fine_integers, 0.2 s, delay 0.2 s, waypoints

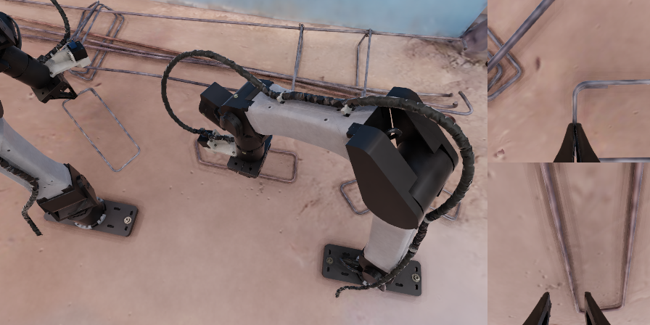R 166 -23 53, -1 -5 -100, 98 -18 0, 35. L 263 445 70, 21 -21 -95, -64 -76 2, 4. Camera -100 -58 713, 38 7 -92, 19 -98 0
16627,-2289,5327,23872,20004,-605,3456,26316,44521,7032,28104,-10226,4146,413

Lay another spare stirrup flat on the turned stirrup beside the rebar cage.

18464,-9523,8211,27304,14606,1406,3586,24183,37719,9091,29676,-6386,1967,0
